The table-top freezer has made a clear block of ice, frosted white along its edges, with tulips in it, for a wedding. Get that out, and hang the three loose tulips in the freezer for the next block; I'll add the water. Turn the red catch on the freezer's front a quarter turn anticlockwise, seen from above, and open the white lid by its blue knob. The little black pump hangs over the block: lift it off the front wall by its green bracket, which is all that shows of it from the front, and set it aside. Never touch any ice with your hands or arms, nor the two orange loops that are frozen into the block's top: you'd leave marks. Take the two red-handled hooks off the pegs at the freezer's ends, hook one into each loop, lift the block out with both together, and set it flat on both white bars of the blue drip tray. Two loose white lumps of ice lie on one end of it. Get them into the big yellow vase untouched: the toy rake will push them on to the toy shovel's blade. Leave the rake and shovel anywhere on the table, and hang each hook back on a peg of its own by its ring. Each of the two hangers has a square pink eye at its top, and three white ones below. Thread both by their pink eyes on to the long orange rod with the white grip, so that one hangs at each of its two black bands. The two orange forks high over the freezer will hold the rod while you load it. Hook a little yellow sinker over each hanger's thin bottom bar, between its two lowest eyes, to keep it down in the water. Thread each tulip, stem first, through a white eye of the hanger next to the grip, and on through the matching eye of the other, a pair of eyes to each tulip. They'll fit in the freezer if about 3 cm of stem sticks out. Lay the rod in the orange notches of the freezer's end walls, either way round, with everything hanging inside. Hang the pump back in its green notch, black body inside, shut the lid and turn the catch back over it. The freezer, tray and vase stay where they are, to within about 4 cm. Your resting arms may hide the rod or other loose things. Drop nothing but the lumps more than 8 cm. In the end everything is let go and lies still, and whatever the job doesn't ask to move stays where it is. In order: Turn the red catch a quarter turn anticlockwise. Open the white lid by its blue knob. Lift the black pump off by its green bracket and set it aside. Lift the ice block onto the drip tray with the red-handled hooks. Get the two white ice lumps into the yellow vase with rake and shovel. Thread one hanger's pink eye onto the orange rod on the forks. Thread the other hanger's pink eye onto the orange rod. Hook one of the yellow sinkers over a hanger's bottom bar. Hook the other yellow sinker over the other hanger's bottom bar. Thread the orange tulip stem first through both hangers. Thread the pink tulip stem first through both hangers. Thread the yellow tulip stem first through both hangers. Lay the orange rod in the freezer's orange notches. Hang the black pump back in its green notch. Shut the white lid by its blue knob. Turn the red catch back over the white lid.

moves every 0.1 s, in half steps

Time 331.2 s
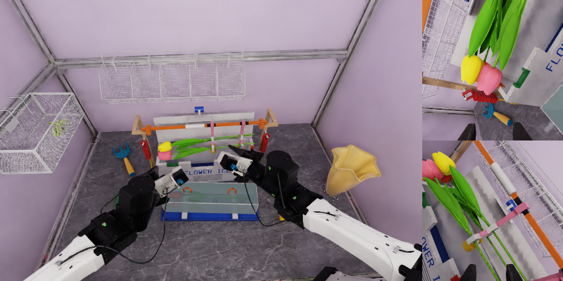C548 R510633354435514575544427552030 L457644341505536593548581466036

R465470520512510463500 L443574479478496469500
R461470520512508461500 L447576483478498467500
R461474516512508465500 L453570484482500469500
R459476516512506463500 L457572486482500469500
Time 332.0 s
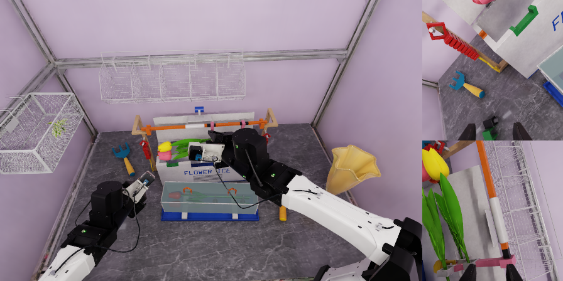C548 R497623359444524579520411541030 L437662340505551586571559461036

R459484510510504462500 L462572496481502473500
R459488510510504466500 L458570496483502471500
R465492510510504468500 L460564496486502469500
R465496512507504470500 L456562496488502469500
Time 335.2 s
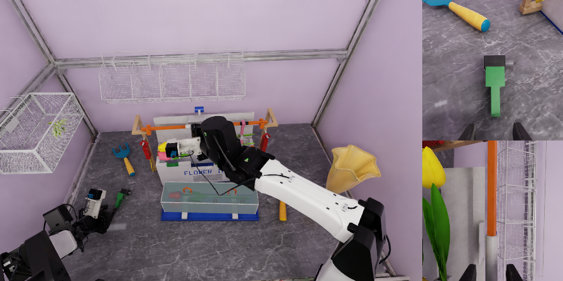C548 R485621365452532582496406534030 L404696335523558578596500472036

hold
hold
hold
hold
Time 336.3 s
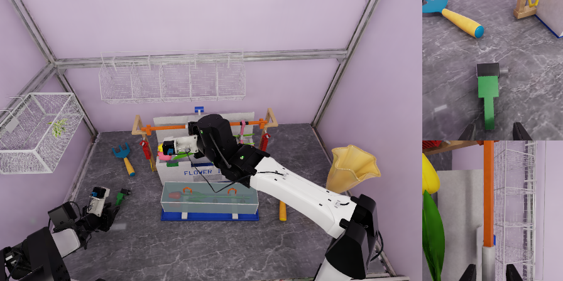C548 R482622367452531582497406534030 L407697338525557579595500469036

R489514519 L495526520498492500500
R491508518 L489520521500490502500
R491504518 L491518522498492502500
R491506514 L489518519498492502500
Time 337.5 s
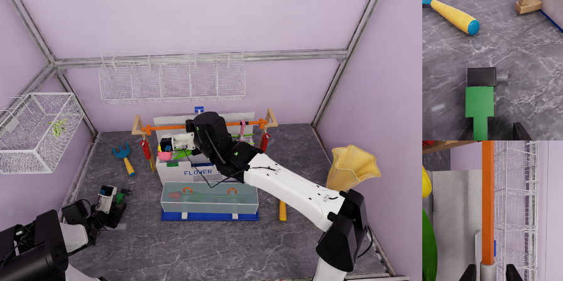C548 R480623371452531582497406534030 L410702343525557579596499471036

R498508502 L481502513500494502500
R500504500 L483502511500494502500
L483502511500494502500
L486502509500494502500
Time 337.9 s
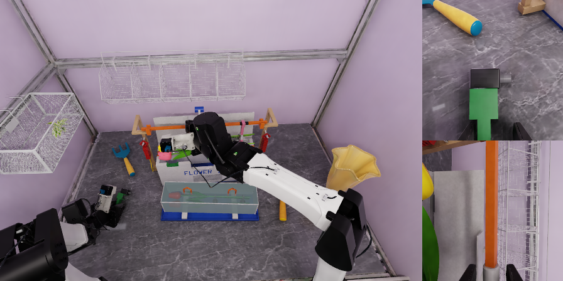C548 R480624371452532582496406534030 L409702343524557579596499472036

L488500507
L494500504
hold
hold
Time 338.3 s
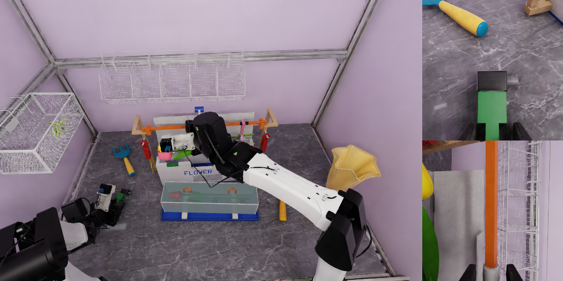C548 R480624371452532582496406534030 L408702344522557579596500473036

hold
hold
R500500500500500500470 L502502498500502500464
R500500500500500500470 L502502498500502500464
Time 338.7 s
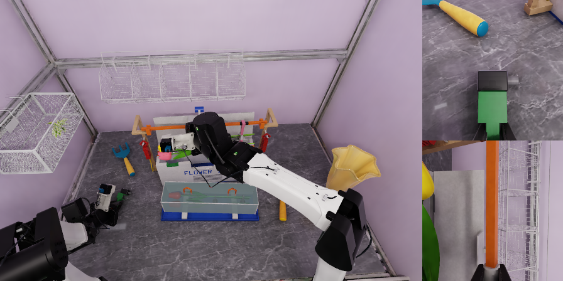C548 R480624371452532582496406534014 L407702344522557579596500473012

R500500500500500500487 L502502500500502500486
R500500500500500500487 L502500498498502500492
R500500500500500500487 L502500498498502500492
L502502498498500500492
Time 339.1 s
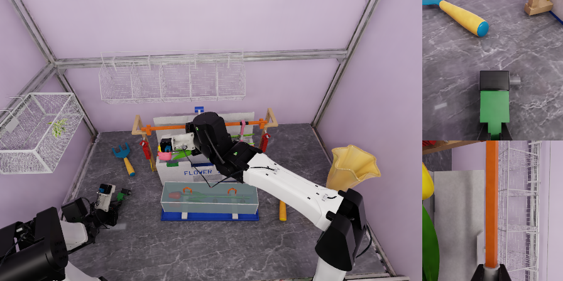C548 R480624371452532582496406534014 L407702344522557579596500473010

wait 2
L500498498
L500496498
L500470498
R500498500 L500446498
R500490500 L508420496498498500492
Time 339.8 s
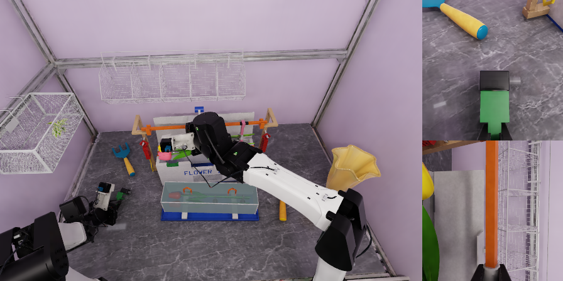C548 R480624371452532582496406534014 L407698344522557579596500473010

R500482500 L516408499496498502492
R500482500 L516438495492496500492
R500474500 L531452484484494495492
R500466500 L540462470476488493492
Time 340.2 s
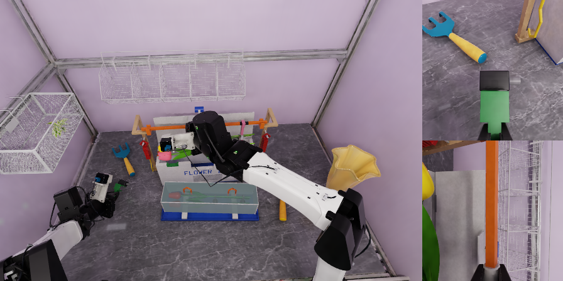C548 R480624371452533581496407536014 L411686344521558578596502473010

R500460500 L546450468476486495492
R502458500 L545432476476482497492
R502456500506500502490 L541432480474478497492
R502454500508500504490 L533448482472476497492
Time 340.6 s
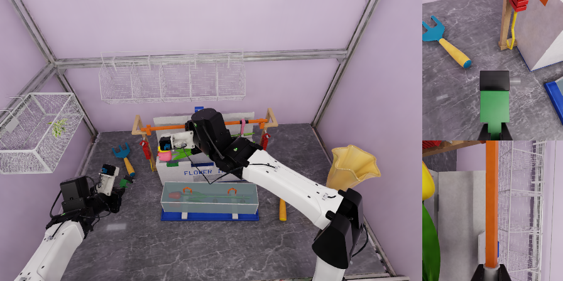C548 R480623371452536580494408538014 L420674343519564574597499476010

R502456500508502504490 L531454488468472498492
R502458500508502504490 L530454497466470500492
R500460500510502504490 L532446508466470502492
R500460500510502506490 L534454504470466503492
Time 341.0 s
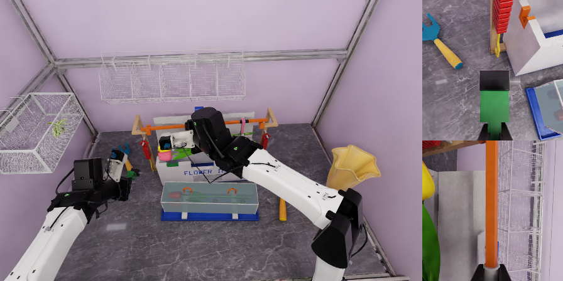C548 R480623371452536580494408538014 L428663345514573566598497483010

R502460502510502506490 L530470492472464503492
R502460502510502506490 L527482481476464503492
R502464502508502504490 L517486485480466503492
R502476502506502502490 L504486490486470503492
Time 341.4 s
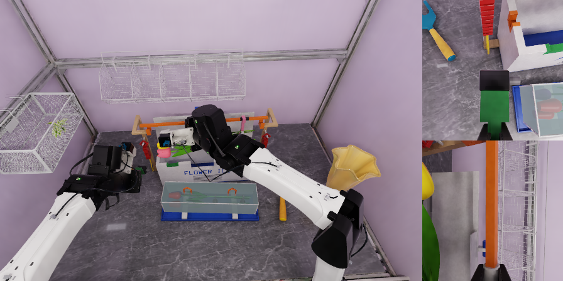C548 R480619371452533581496407536014 L436659344507580559600496493010

R504486502 L500486492490474503492
L500486492494478504492
L504486494496480504492
L504486496498482504492
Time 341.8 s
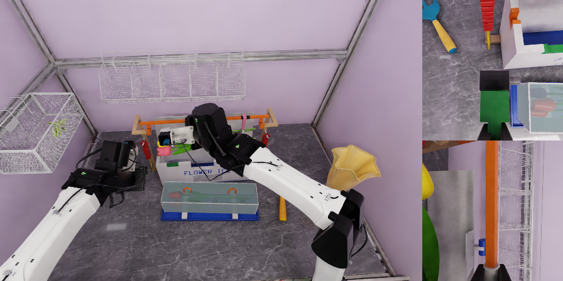C548 R480618371453533582496406535014 L438657343503583556600497500010

L502486498498484504492
L502486498500484504492
L502484498500486504492
L498488500502488504492
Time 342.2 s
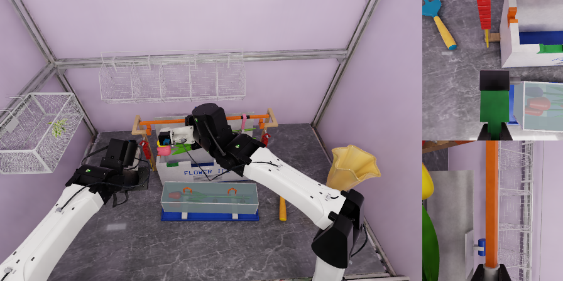C548 R480618371453532582496406535014 L441656342500584554600498504010

L494490502502490504492
L490494503502490504492
L492492504502492504492
L494492506504494502492
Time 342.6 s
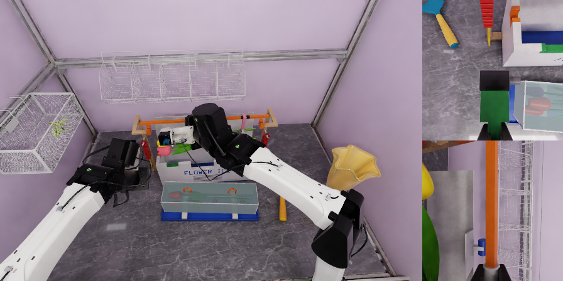C548 R480618371453532582496406535014 L440656342498584554600498506010

L494490506504494502492
L494492504504494502492
L496492504
L498496502
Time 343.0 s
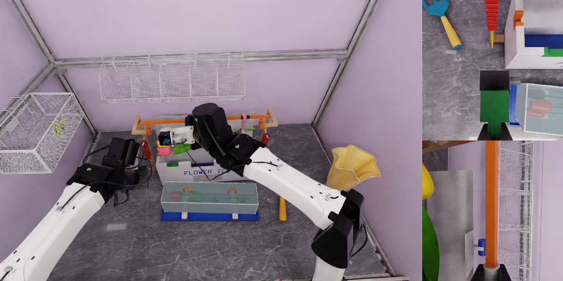C548 R480618371453532582496406535014 L440655343496584555600499508010

hold
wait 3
R500502504
R500502510
R499502524
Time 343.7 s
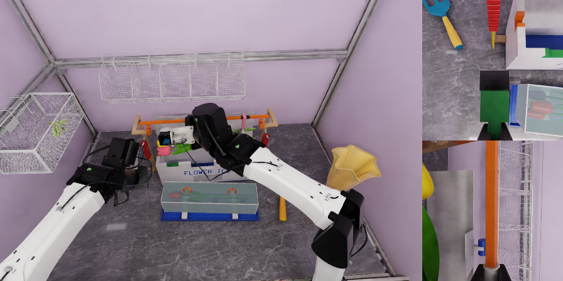C548 R480618371453532582496406535014 L439655343496584555600500509010

R496502536502498500490
R494508548
R489516552
R484528541
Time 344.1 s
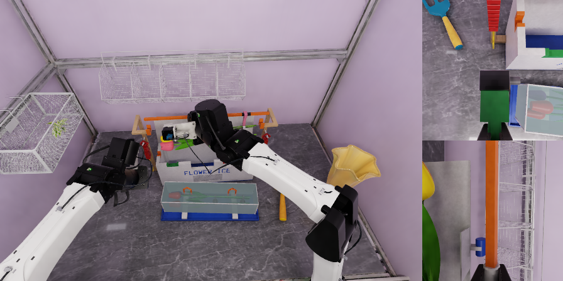C548 R481620378454532583496406535014 L439655343496584555600500509010

R482536531
R483544521502494502490
R485556517
R487570513
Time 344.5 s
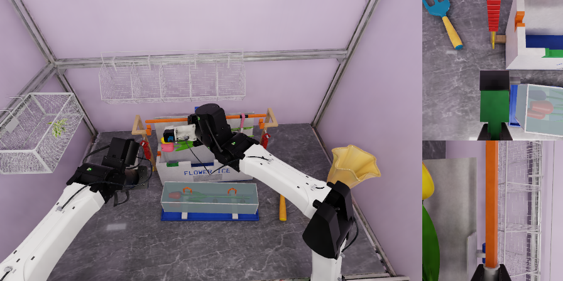C548 R481627381453532582496406534014 L439655343496584555600500509010

R490566509
R490560507
R490554507
R490548507504498504490
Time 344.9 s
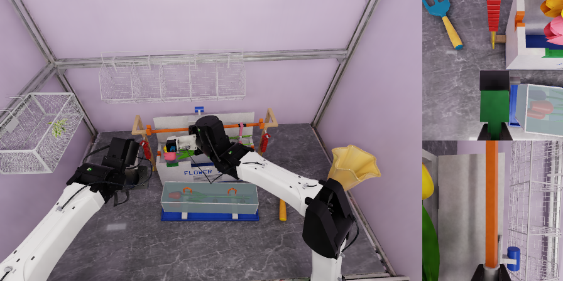C548 R480638381453534582495407535014 L439655343496584555600500509010

R490546507504498504490
R492548508504498504490
R490552507
R490556507
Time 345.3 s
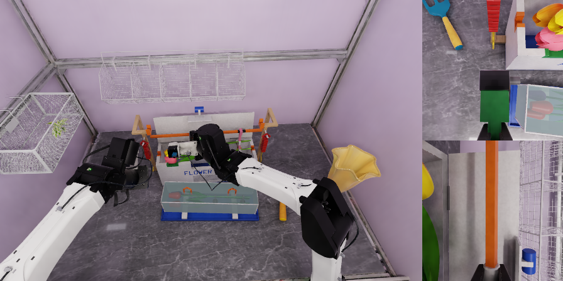C548 R480644381453532582496406534014 L439655343496583555600499509010

R490558507
R492562508
R492564508
R492564508
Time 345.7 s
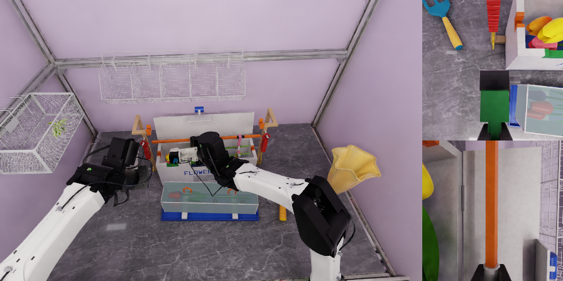C548 R480652381453531582496406534014 L439655343496583555600499509010

R492560508
R492548506
R492540506
R492536506
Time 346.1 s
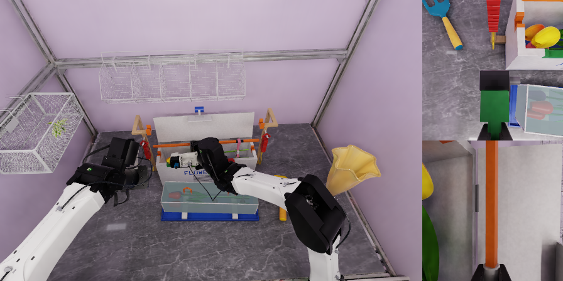C548 R480657381453531582497406533014 L439655343496583555600499509010

R494536506
R494540504
R494540504
R496540504
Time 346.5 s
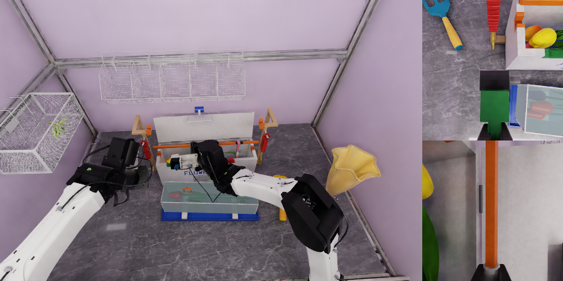C548 R480659381452530583497406533014 L439655343496583555600499509010

R496540504
R496540504
R496536504
R496532504
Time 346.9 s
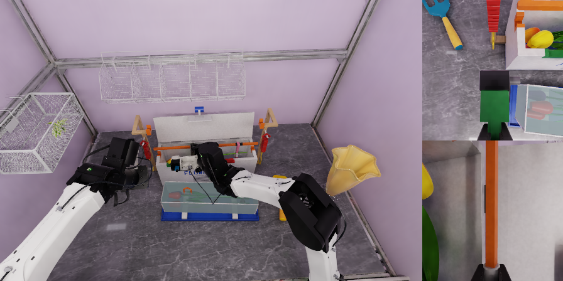C548 R480661381452530583497405533014 L439655343496583555600499509010

R496526502
R496526502
R496526502
R496526502
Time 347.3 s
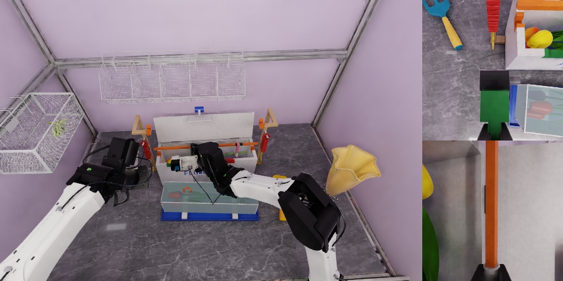C548 R480662381452530583498405532014 L439655343496583555600499509010

R496526502
R498518502
R500508500
hold
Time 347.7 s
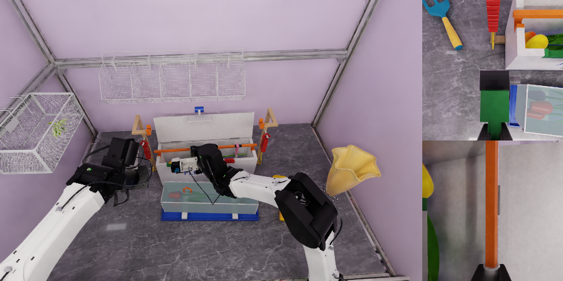C548 R479665382452532582496406534014 L439655343496583555600499509010

hold
R500496500
R500494500
R500494500
R500496500
R500496500
R500496500
R500496500
R500496500
R500496500
R500496500
R500496500
hold
R500496500
hold
R500498500
R500500500
R502506500
R502512502
R502516500
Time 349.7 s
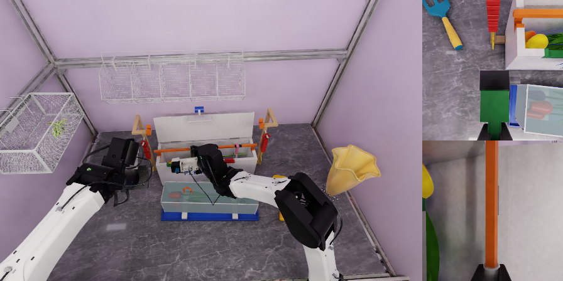C548 R479665382452531582497406533014 L439655343496583555600499509010

R502518502
R502524502
R502530502
R502532502
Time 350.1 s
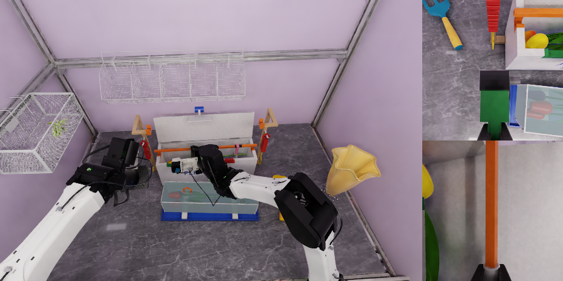C548 R480665382451529582498405532014 L439655343496583555600499509010

R500538502
R500540502
R500540500
R500540500
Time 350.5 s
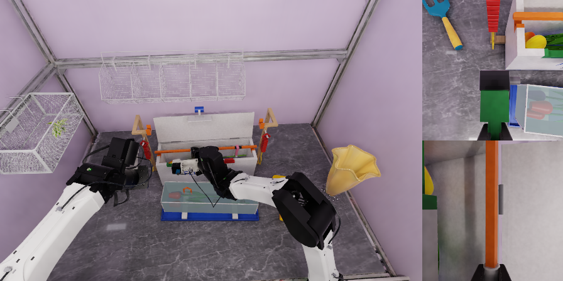C548 R480667382452529582498405532014 L439655343496583555600499509010

R500536500
R500532502
R500530502
R500528502
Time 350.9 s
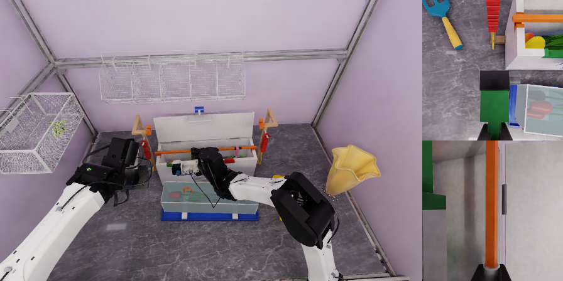C548 R480668382451529582498405532014 L439655343496583555600499509010

R500526500
R500528500
R500528500
R500526500
R502518500
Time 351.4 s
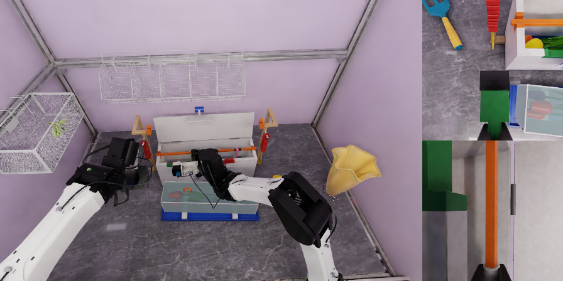C548 R480671382452531582497406533014 L439655343496583555600499509010

R500506500
hold
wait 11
R502500500500502498517
R500500500500502498517
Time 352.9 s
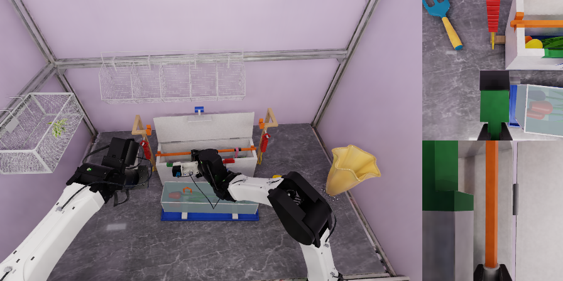C548 R480671382452531582496406533022 L439655343496583555600499509010

R500500500500502500514
hold
hold
hold
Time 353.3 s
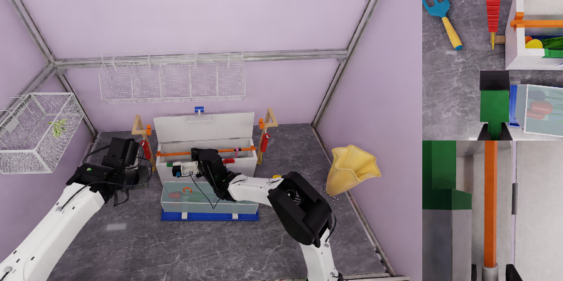C548 R480671382452530582496406533029 L439655343496583555600499509010

hold
hold
R509498486
R515494473
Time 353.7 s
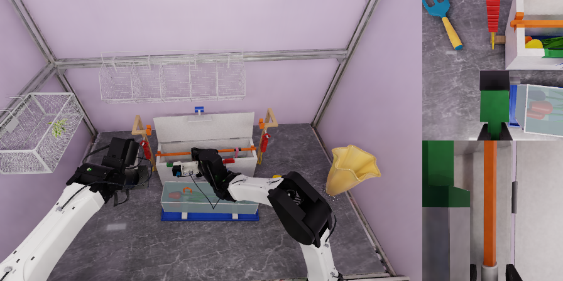C548 R480671382453531583496406533029 L439655343496583555600499509010

R532480454496502502500
R543462434496502504500
R533454444498502506500
R543442444489508511500
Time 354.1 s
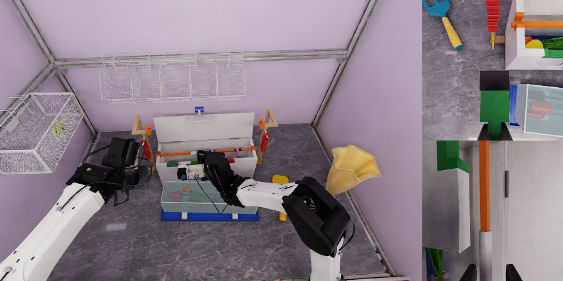C548 R486666376454530584499406534029 L439655343496583555600499509010

R557442445479514517500
R585444432469522520500
R600434427465526524500
R598450431467526522500
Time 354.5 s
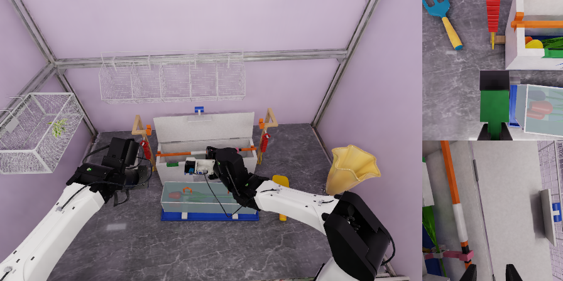C548 R495653369458532585512409540029 L439655343496583555600499509010

R593478437465526518500
R587508440463524512500
R562532457470518504500
R568532459470520508500
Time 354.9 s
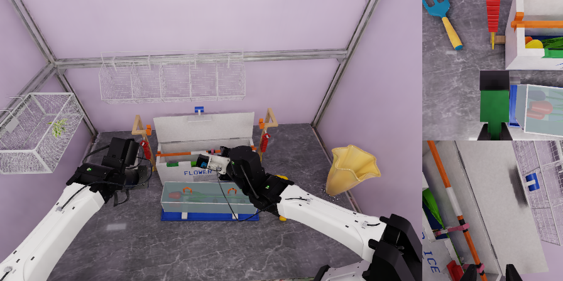C548 R507644360463537586529417548029 L439655343496583555600499509010

R578526460467522512500
R570522463471520511500
R568516469471522517500
R563526475469524520500
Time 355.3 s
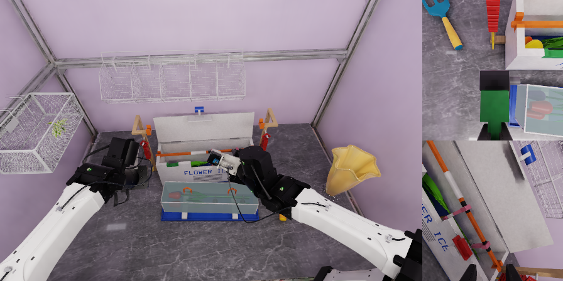C548 R516643357469543585541426553029 L439655343496583555600499509010

R563540491463528522500
R556542501461528526500
R544540506460528530500
R534532510462526532500
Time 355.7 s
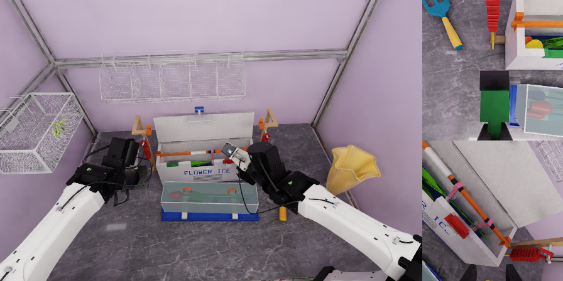C548 R526647359478552582559440554029 L439655343496583555600499509010

R530532505460524532500
R532534498456522532500
R535526484454522530500
R533518472452520530500
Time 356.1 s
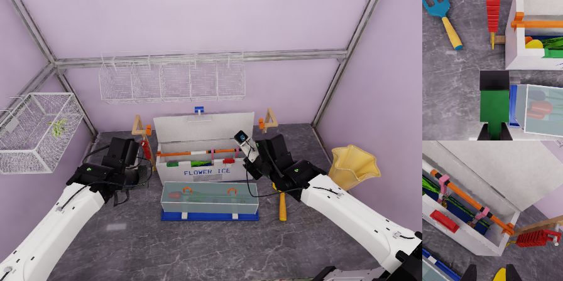C548 R532647361480561576575460552029 L439655343496583555600499509010

R534512456450520530500
R535512446449518527500
R525520447457512520500
R521518445461510516500
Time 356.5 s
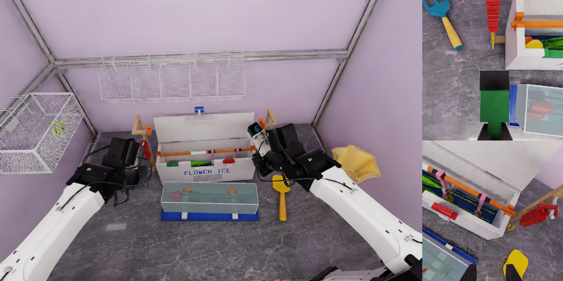C548 R538646358479571567585479549029 L439655343496583555600499509010

R519514445467510514500
R519504449471510515500
R518496455475508515500
R514494461479506513500
